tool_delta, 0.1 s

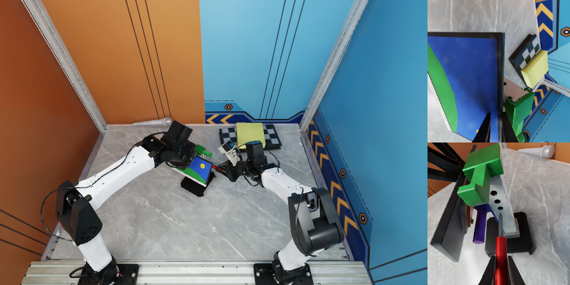R 20 739 482, -81 49 33, 51 29 81, 13. L -86 677 502, 33 80 51, 43 -61 67, 12. Camera 896, 0 77 64, 100 0 0

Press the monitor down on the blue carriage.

R501500500499501500487 L500498502500500500500
